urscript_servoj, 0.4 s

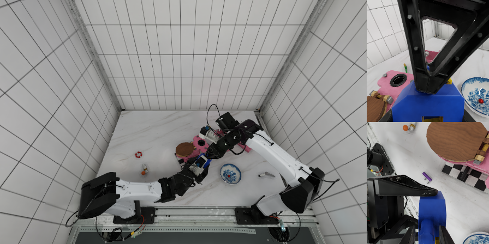R joints 34 87 88 -73 -31 -9, 214 -55 241, -8 58 -81, 72 -53 -44, 29. L joints -73 77 31 34 -33 2, 203 -35 196, 76 -62 -18, -65 -75 -15, 60. Camera -119 57 882, 64 1 -76, 0 -100 0
servoj([0.5920, 1.5158, 1.5375, -1.2816, -0.5414, -0.1518]) # right
rq_move(177) # right
servoj([-1.2667, 1.3449, 0.5369, 0.5936, -0.5765, 0.0403]) # left
rq_move(92) # left

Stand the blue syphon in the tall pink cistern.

servoj([0.6071, 1.4982, 1.5168, -1.2318, -0.5247, -0.1205]) # right
rq_move(179) # right
servoj([-1.2659, 1.3442, 0.5362, 0.5906, -0.5735, 0.0380]) # left
rq_move(205) # left
